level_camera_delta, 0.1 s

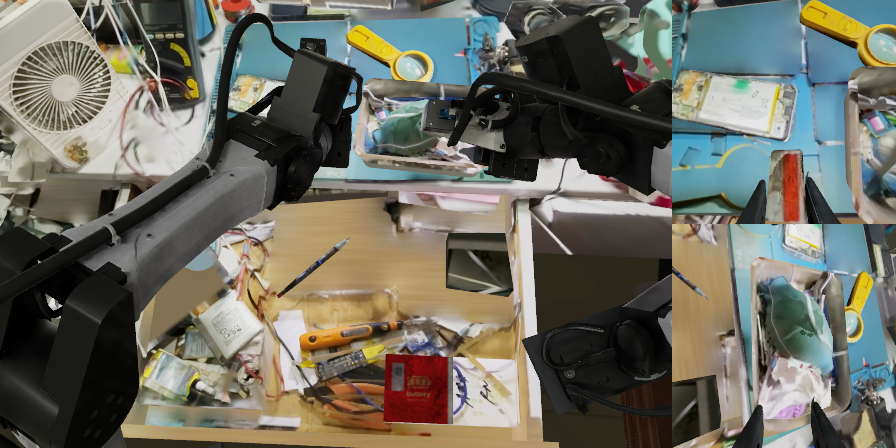R 111 595 344, -47 77 43, 17 -40 90, 31. L -86 628 384, 1 78 62, 99 6 -9, 25. Camera 700, -9 93 37, 100 9 0

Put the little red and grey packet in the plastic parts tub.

R500500500500500500499 L519475505504532503475
